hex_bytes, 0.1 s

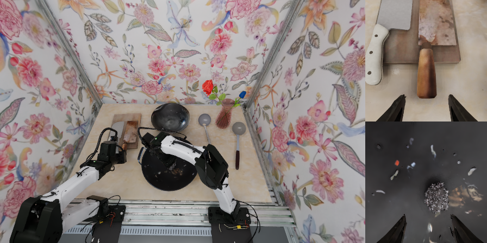R -75 794 377, 9 98 18, 71 6 -70, 65. L -350 802 416, -5 75 66, 100 -1 8, 57. Camera 875, 1 77 64, 100 -1 0

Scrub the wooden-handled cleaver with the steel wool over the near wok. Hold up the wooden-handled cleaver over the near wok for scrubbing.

7FE8098007F0801804519800800800800800800659
